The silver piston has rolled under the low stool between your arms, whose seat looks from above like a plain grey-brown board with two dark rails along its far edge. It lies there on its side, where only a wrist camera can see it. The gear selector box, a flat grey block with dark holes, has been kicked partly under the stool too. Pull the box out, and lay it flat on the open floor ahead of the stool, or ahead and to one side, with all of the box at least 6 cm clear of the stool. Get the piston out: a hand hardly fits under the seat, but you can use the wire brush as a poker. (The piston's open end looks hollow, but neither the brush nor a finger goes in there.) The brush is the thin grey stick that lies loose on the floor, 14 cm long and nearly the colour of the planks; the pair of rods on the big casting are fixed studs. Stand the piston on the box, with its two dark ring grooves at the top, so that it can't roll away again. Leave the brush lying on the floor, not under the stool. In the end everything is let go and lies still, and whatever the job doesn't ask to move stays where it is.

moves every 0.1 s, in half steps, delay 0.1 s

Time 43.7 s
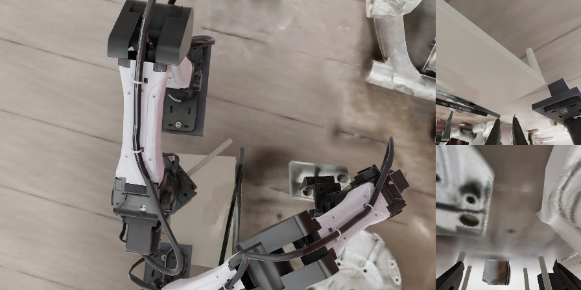C579 R546750261465594495508498400091 L479727276524595521437499577011

R506476492504506496500 L414496475500526500500
R502486494 L435498480500518502500
R496498496 L433500484500516502500
R494502498 L425502484498518500500
R496502498 L409504481498524500500
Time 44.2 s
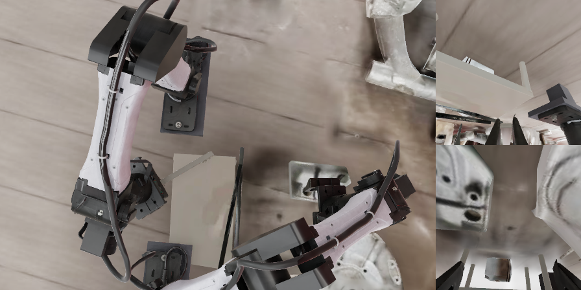C579 R547747260467595498506499400091 L465728272527595516451499587011

L431504488500516500500
L431506490500516502500
L425508490500516502500
L409512489500522502500
L429510492500516502500
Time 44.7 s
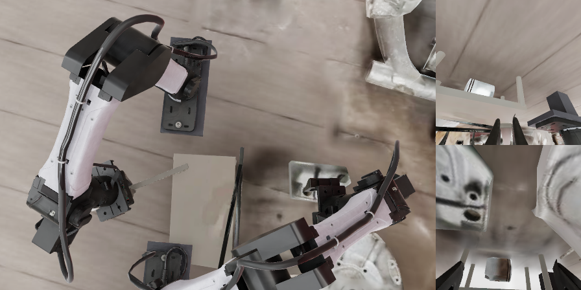C579 R547747260467595498506499400091 L450730270529595513464499593011

L431518492500516500500
L427526490498518500500
L415536491498524500500
L438526494498518500500
L459540492498518500500
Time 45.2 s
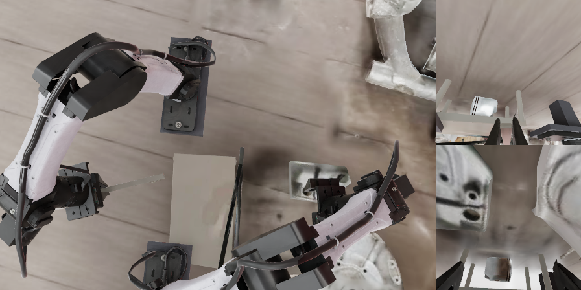C579 R547747260467594498506499400091 L437736270532594510477498597011

L471560490498520500500
L478580493500526496500
L492566506506524492500
L505566510505526490500
L506572504502528492500
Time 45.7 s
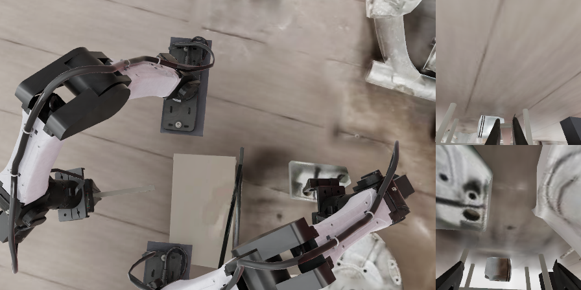C579 R547747260467594498506499400091 L432747268530595506485499599011

L510582503503530490500
L533574508505528488500
L544556505505526490500
L548540503504522492500
L548528499504518494500
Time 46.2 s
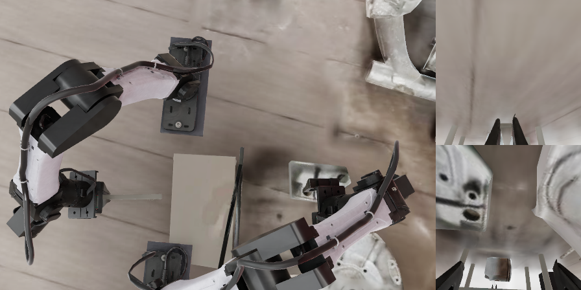C579 R547747260467594498506499400091 L436761268532595501499499600011

L546520501504514492500
L538512502502512494500
L530506498500512496500
L526502496500510496500
L520498495500508498500
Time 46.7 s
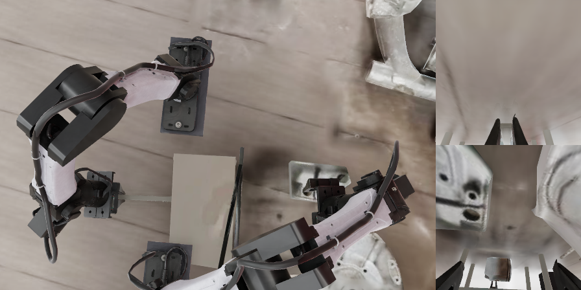C579 R547747260467594498506499400091 L443765269534594502503497600011

L516498493498508498500
L518498493498508498500
L516496493498508498500
L512494493496508498500
L506492494496506500500
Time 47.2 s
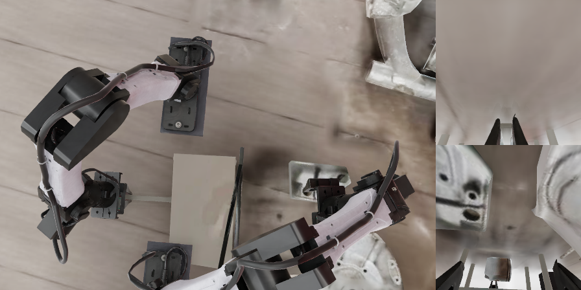C579 R547747260467594498506499400091 L446766269534594502505496600011

L502490494496506500500
L500488492496504500500
L500488492496504500500
L500488492496504500500
L499488490496504500500
L499488490496504500500
L499488490496504500500
L498488492496504500500
L498488492496504500500
L498488492496504500500
L498490492496504500500
L498490492496504500500
L498490492
L498490492
L498490492
L498490492
L498490492
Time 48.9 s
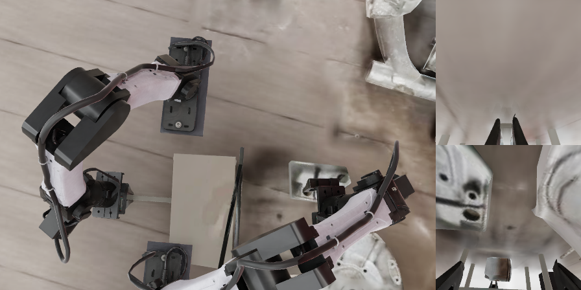C579 R547747260467594498506499400091 L446766269535594502506496600011

L498492494
L498494496
hold
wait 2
R494510498500500496494 L508500498
R490520499501500490494 L518500495
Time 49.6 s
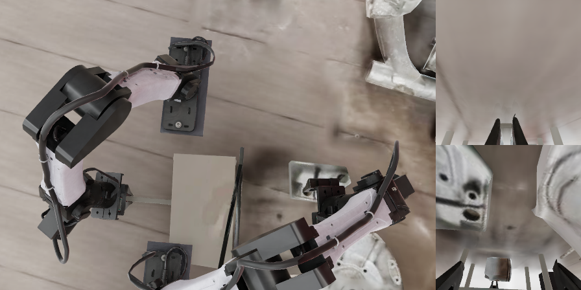C579 R546747259466594497506499400090 L446765268535594500507497600011

R482542499501500476488 L544502493
R476554499502500464488 L566502492
R474554496498500470488 L582502495
R474550496495498478488 L588500497
R490534497493498486488 L562500500502506498500
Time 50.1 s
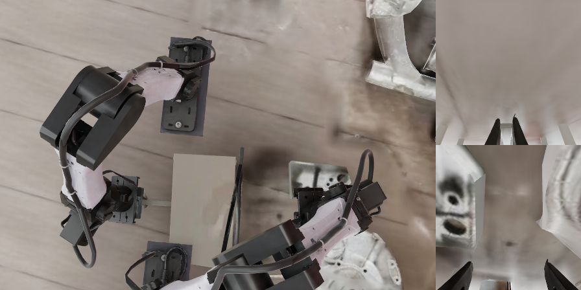C579 R542758259482598502504503400070 L457765266533594500505499600011

R496522498493498490488 L560502500504506498500
R508516504495498490488 L562504500502506498500
R506512506496498492488 L546502501
R504508504496496494488 L526502504504506498500
R502508504496496496488 L496502506504506498500
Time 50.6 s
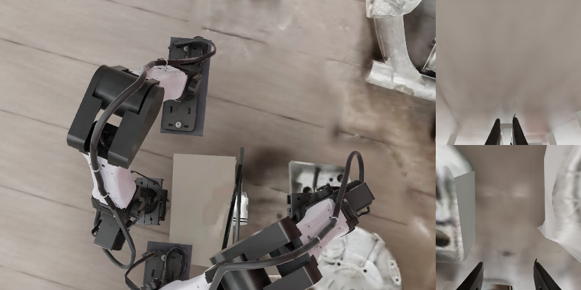C579 R541762258486599501503501400045 L468765265534594499506499600011

R504508504496496496492 L480502507
R504508504496496496500 L452502509502500502500
R504508504496496496500 L426500510
R504508504496496496500 L430502504
R504508504498496494500 L428508508500492504500
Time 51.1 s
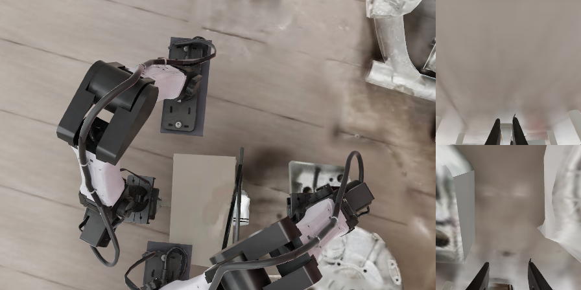C579 R541762258486599501503501400038 L462763265534594497510499599011

R504506504 L425512514504492502500
R498506500 L411514519504492504500
R496504498 L431516516504490504500
R498504498 L433516516504490504500
R498504500 L429516518506490502500
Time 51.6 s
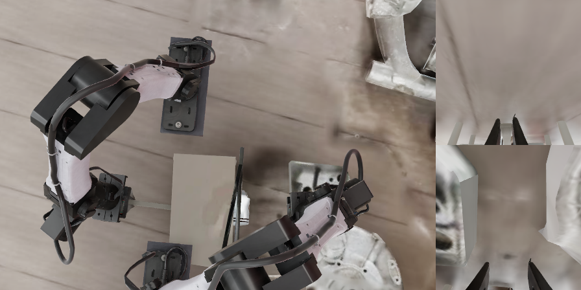C579 R541762258488599500504501400038 L447762266533594496511501599011

L415516521504492502500
L439518518504492504500
L449520517504490502500
L455520519506490500500
R498504500 L451520517506492500500
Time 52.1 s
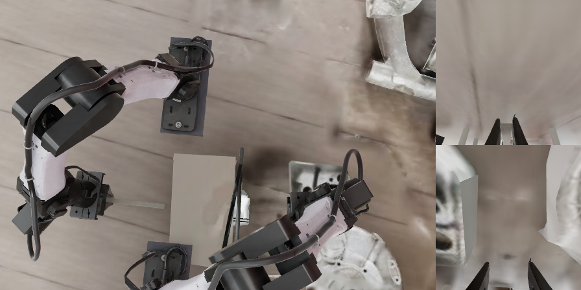C579 R541762259488599500504501400038 L435761267531595496510501600011

L457518517506494502500
L467524516506494500500
L475530516508494500500
L479534517508494498500
L481532517508494498500
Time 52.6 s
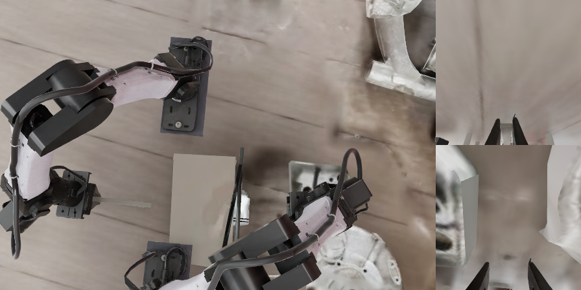C579 R541762259489599500505500400038 L428762267530595496509502600011

L483528517506496498500
L487530515506496498500
L491534515506496498500
L491534513506496498500
L493530514506496500500
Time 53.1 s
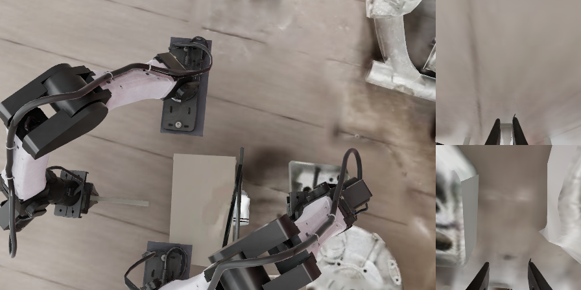C579 R541762259489599500505500400038 L426764268531595497508501600011

L491524513506496500500
L493522510506496500500
L493522510506496500500
L493522510506498500500
L495524512506498500500
L495522512506498500500
L495522512506498498500
L495522512506498500500
L495522510506498500500
L495522512506498498500
L495522512506496498500
L495522512506496500500
L493524510
L495522512
L495522512506498498500
L495522512
L497522512
L495522510
L495522510
L495522510
L495522510
L495524510
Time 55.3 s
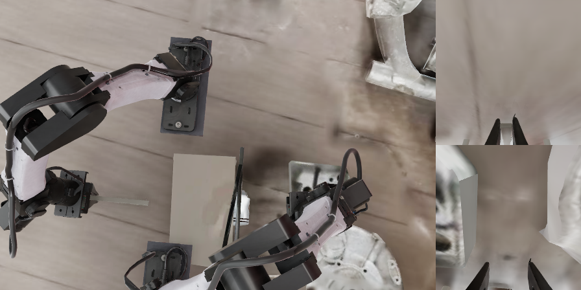C579 R541763258488599500505500400038 L426765268531595497508500600011

L497518512
L496510508
L496506504
L496506504
R492494500498502504523 L496506504
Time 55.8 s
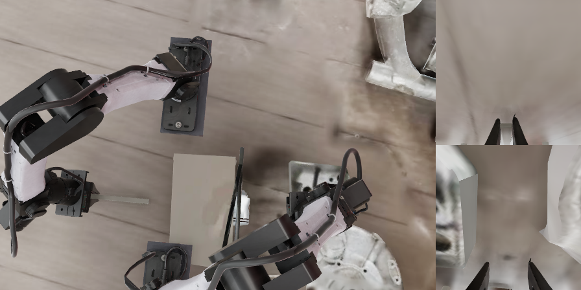C579 R541763258488599500505500400038 L426767269532595499508499600011

R486490501498504508523 L496504504
R466480506499510518512 L496504504
R451472511502514526500 L496504502
R449474521504516526532 L498506502
R458480531507514520532 L498506502
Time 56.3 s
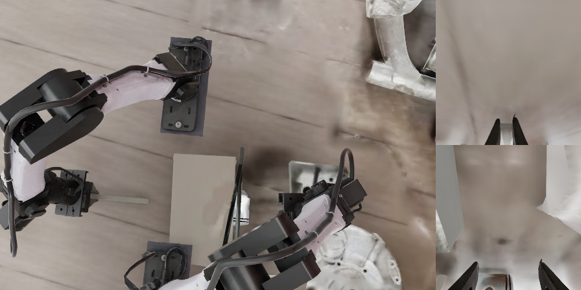C579 R533761257477597496502496400068 L426767269532595499507499600011

R466484530509514516516 L498506504
R475486523507512512500 L500504504
R475488518505510514500 L498504502
R475490514505508514500 L498504502
R475492514505508512500 L498504502
